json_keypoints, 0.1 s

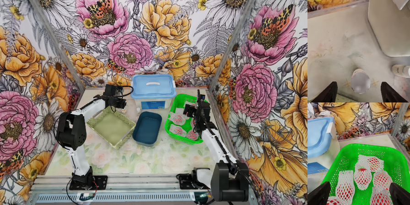R 385 -313 205, 89 -4 -45, -11 -99 -13, 92. L 492 177 115, 58 -21 -79, -31 -95 2, 68. Camera -142 -55 879, 64 -1 -77, -1 -100 1
{"right": {"points": [277.3, -308.5, 258.4, 390.8, -258.4, 212.1, 378.4, -368.5, 197.6]}, "left": {"points": [422.7, 201.8, 210.0, 478.4, 135.5, 116.1, 505.8, 218.9, 114.4]}}

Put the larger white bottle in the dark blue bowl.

{"left": {"points": [424.4, 199.5, 210.1, 478.9, 132.6, 115.9, 507.1, 215.5, 114.1]}}
